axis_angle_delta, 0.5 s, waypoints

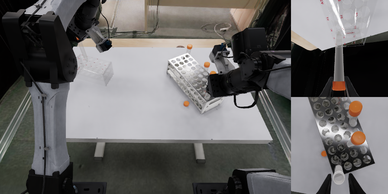R 299 -205 127, 48 9 -87, 17 -99 -2, 30. L 505 265 168, 25 47 -85, -89 46 0, 20. Camera -56 16 567, 59 0 -81, 0 -100 1

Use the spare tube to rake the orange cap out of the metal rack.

right position: 0.6 0.3 0.0; rotation: 0.81 -0.42 0.42 1.2; gripper: 3.0
left position: 0.2 -0.1 -2.9; rotation: 0.27 -0.96 0.02 0.8; gripper: 1.8
